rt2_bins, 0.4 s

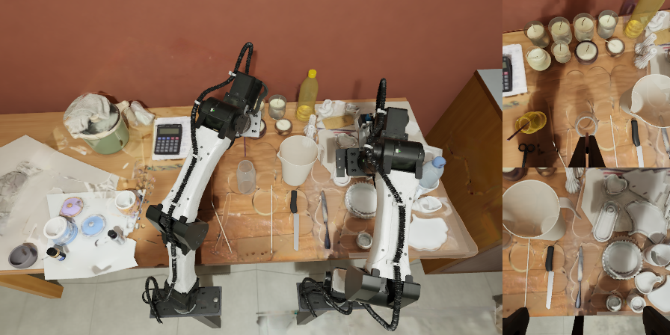R 271 -266 319, 47 -1 -88, -2 -100 0, 94. L 400 24 346, 60 -10 -79, -16 -99 1, 3. Camera -139 13 1000, 52 0 -85, -4 -100 -2

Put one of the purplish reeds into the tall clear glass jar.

0 128 128 128 128 128 128 0 132 125 123 125 121 128 255
